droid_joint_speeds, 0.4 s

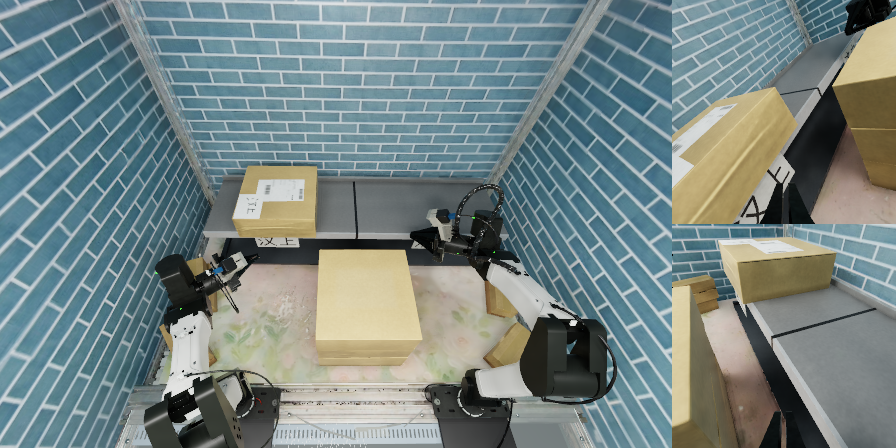R joints -2 83 58 -5 -62 -31, 376 -170 257, 44 87 -24, 90 -44 5, 3. L joints 28 60 34 11 79 44, 289 270 271, 62 -78 -5, -71 -53 -47, 3. Camera -103 70 881, 64 -2 -77, -1 -100 2

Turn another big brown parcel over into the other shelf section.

[-0.21, -0.43, -0.45, -0.40, -0.31, -1.41, 0.97, -0.40, -0.35, -0.57, 0.34, 0.05, 0.89, 0.96]
